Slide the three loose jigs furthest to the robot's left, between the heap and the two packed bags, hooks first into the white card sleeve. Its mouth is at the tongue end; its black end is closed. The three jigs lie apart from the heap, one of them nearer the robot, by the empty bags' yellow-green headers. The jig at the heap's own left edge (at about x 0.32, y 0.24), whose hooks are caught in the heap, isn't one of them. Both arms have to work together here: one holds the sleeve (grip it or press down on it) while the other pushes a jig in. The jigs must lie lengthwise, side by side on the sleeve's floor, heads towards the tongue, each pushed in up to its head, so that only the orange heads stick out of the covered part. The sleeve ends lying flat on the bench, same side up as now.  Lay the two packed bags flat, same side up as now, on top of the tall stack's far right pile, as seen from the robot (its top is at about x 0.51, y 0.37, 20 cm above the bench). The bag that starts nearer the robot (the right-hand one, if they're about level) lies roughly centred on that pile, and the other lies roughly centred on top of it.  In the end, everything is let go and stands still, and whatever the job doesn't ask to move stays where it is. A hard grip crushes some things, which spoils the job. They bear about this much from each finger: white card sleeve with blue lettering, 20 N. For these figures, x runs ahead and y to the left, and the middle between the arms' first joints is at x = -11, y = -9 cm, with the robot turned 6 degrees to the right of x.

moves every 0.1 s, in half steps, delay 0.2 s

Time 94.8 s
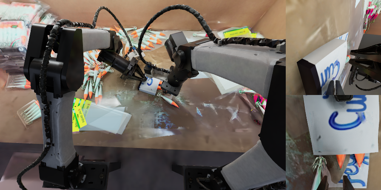C566 R520631313479597508543503590022 L500630326582548467545412484004

R523482466511510512500 L497510497
R521476478514510512500 L496510496
R512472492515510513500 L496510496
R506476500514508512500 L499510496
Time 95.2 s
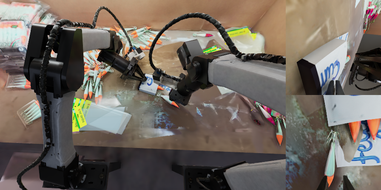C566 R526630304476597509547504588022 L500630326582548467545412484004

R503478500512506510500 L499510496
R504480502511506509500 L497510497
R504480499511506509500 L496510496
R506478500511506509500 L496510496
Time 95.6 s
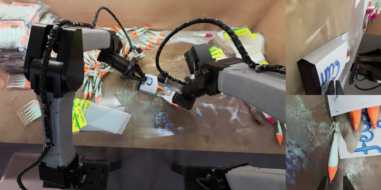C566 R528629302473595512550503587022 L500630326582548467545412484004

R504478499512506508500 L497510497
R504480502511504506500 L496510496
R501480504511504506500 L497510497
R498482510508502506500 L496510496
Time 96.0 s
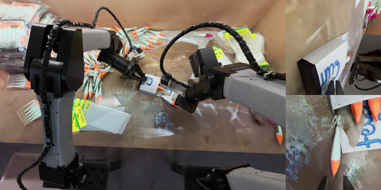C566 R529629299471595514552503585022 L500630326582548467545412484004

R497482511508502506500 L497510494
R497482511510502505500 L499510496
R498482513508502503500 L499510496
R498482513508502503500 L496510496
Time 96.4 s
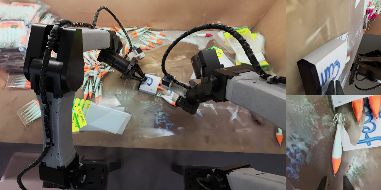C566 R530629299471594515552503585022 L500630326582548467545412484004

R497484511508502503500 L496510496
R498488510506502503500 L496510496
R498492507 L496510496
R498498504 L497510497
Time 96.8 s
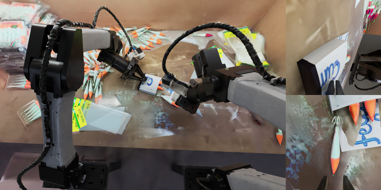C566 R529627300470594518553501585022 L500630326582548467545412484004

L499510496
L499510496
L496510496
R499508501499502496500 L496510496
